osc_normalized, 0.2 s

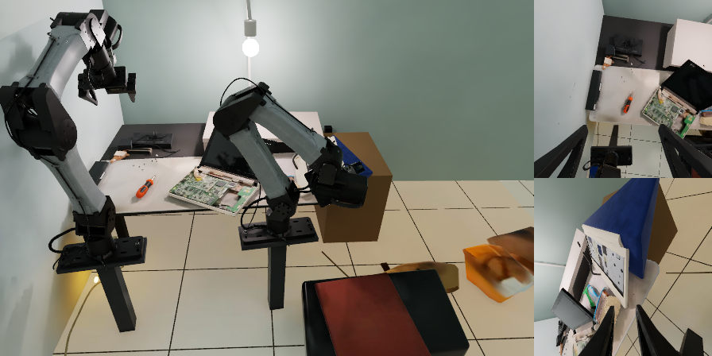R 90 -379 80, 78 -27 -56, -62 -34 -70, 28. L 268 174 307, 47 -1 -88, 0 -100 1, 95. Camera -758 -60 725, 81 -15 -57, -18 -98 0

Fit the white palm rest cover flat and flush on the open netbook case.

[0.018, -0.023, -0.032, -0.031, -0.136, 0.066, 0.41, 0.000, 0.000, 0.000, 0.000, 0.000, 0.000, -1.00]
